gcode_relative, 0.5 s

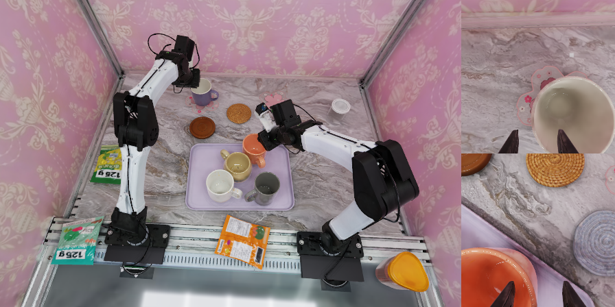R 346 -98 97, 47 34 -82, 60 -80 1, 41. L 574 200 123, 52 0 -85, -3 -100 -1, 35. Camera -151 -1 841, 49 3 -87, 5 -100 0

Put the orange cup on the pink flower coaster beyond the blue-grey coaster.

T1 G91 G1 X0.1 Y-0.1 Z-0.2 A0.1 B0.1 C0.1 S12.3
T2 G91 G1 X0.2 Y-0.1 Z-0.2 A0.1 B-0.4 C-0.3 S35.1
